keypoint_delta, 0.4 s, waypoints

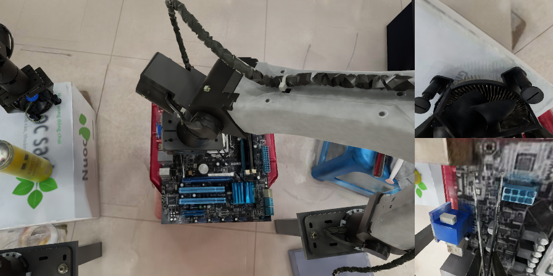R -15 542 140, -24 97 -3, 97 24 8, 11. L -422 767 322, 0 100 -2, 75 2 67, 87. Camera 1025, 6 96 28, 100 -6 0

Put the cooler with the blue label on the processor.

R497502504510502501488497500 L501498500470499473530501527
